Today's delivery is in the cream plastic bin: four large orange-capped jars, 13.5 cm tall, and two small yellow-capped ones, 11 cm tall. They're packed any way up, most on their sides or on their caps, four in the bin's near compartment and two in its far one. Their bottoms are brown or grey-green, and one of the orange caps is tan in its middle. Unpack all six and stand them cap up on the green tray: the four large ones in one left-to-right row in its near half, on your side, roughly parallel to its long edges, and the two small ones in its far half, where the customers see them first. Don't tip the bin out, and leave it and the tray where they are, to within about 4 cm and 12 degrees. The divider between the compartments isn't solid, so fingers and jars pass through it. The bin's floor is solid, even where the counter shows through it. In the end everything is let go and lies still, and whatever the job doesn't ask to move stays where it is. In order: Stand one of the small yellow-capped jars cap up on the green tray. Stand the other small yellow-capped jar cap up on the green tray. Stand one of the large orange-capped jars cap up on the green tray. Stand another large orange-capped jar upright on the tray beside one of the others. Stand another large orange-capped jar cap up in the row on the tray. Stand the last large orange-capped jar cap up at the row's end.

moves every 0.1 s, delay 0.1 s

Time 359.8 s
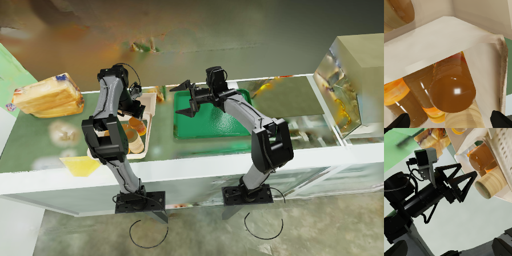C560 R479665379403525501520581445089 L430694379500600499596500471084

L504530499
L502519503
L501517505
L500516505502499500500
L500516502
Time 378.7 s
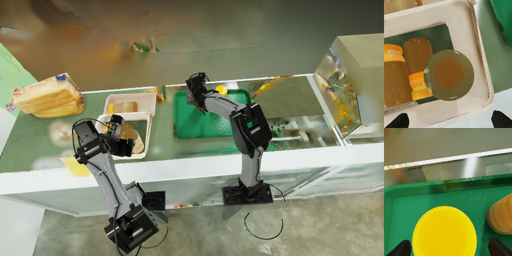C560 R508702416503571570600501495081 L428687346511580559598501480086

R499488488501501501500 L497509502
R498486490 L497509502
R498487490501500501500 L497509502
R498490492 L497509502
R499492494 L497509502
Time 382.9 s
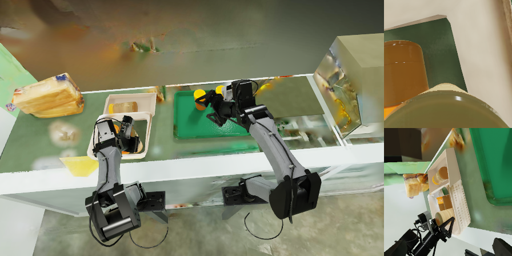C560 R508665370425550542546586479090 L430708358511582556598499482059

R491478466487492528500 L499494504502499501492
R485484476490493523500 L499494504502500501492
R478489486493493519500 L499494504
R481495495496495513500 L498480510507500502490
R486497498498495508500 L498466516511500503490
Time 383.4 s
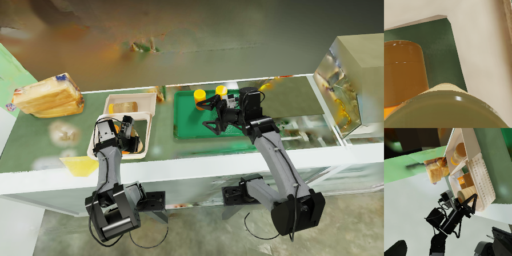C560 R505660361413535535524592468090 L430708358511582556598499482059

R493495501500496506500 L498458519514501504490
R495497500500496504500 L500450518514501503490
R496499499500496503500 L501445517514501502490
R496499499500495503500 L500443517510499496490
R496499499500495503500 L497445515506497490490
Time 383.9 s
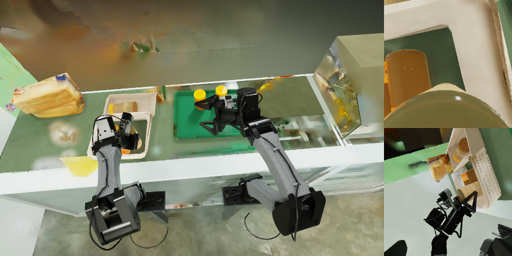C560 R504659360412533534521592466090 L430702359509580559599501483059

R496500499500495503500 L496442515503496484490
R496500499500496503500 L498442514501495479490
R496500500500496503500 L504443511500495475490
R496500500500496502500 L511444509499495473490
R497500500501496502500 L524451507498496470490
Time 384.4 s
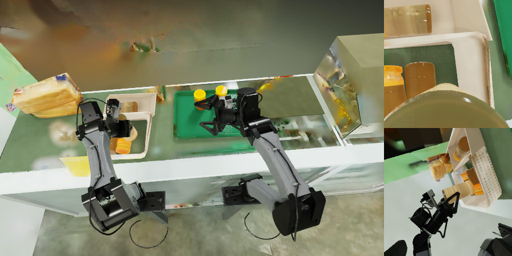C560 R503659360412532534521592466090 L426685364516581557599485494059

R497500500501496502500 L534456505497497468490
R496500500501496502500 L541463503496497467490
R496500500501496502500 L543467502495496466490
R497500500501496502500 L547472504495496466490
R497500500501496502500 L548476504495496466490
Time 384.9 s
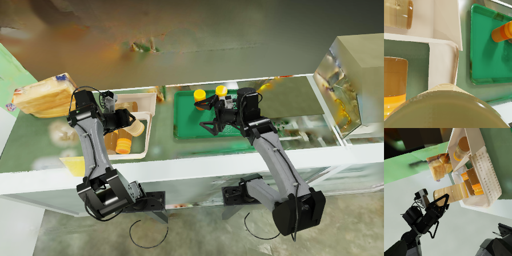C560 R503659360412532534521592466090 L434677365534579551590456507059

R496500500501496502500 L547477505495496466490
R496500500501496502500 L547477504495496465490
R497500500501496502500 L547478503495497464490
R497500500501496502500 L547478502495497464490
R496500500501496502500 L545478502495498465490
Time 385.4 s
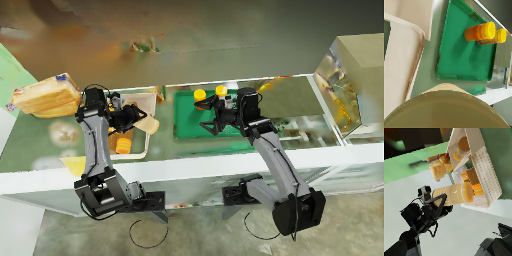C560 R503659360412532534521592466090 L447675366553571547570432522059

R496500500501496502500 L544474503497499465490
R496500500501496502500 L542471502497499465490
R496500500501496502500 L541469501497500465490
R497500500501496502500 L539466500498501466490
R497500500501496502500 L537464499498502466490
